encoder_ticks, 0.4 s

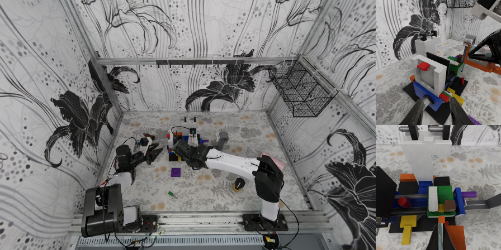R joints 59 110 88 -38 44 49, 332 30 171, 79 -4 -61, -4 -100 1, 4. L joints 9 76 22 36 60 13, 319 213 177, 61 -78 -15, -78 -62 0, 33. Camera -129 58 895, 64 0 -77, -1 -100 -1
2724,3301,3052,1618,2551,2604,4,2151,2908,2304,2458,2733,2195,33

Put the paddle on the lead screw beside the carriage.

2718,3335,3073,1701,2530,2544,0,2151,2908,2304,2458,2733,2195,34
